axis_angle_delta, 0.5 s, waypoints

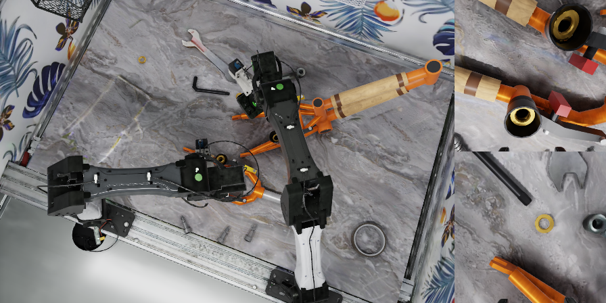R 432 14 104, 18 31 -93, 86 -51 -1, 40. L 169 27 111, 15 -4 -99, 45 -89 11, 32. Camera 15 -73 1181, 23 8 -97, 35 -94 0

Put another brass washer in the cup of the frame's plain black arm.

right position: 2.3 1.6 -3.1; rotation: 0.60 -0.53 0.59 4.0; gripper: 4.0
left position: 0.0 -0.1 0.9; rotation: -0.98 -0.22 -0.01 1.0; gripper: 3.1
